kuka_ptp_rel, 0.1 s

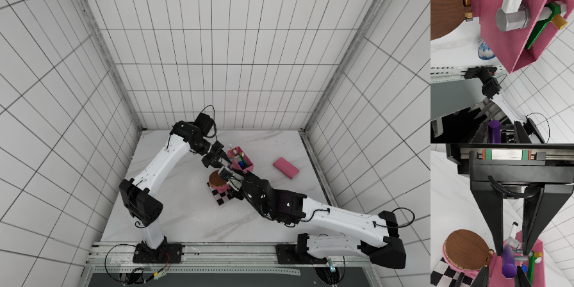R joints 69 69 61 -19 37 -19, 225 -5 297, 81 45 -37, 58 -60 55, 26. L joints -31 102 112 -79 45 -70, 264 11 298, -15 -74 -66, 56 -61 55, 24. Camera -119 57 882, 64 1 -76, 0 -100 0

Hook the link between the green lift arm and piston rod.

R: PTP_REL {A1 0.11, A2 0.09, A3 0.12, A4 -0.20, A5 0.26, A6 0.23}
R: GRIP(26.9)
L: GRIP(0.0)
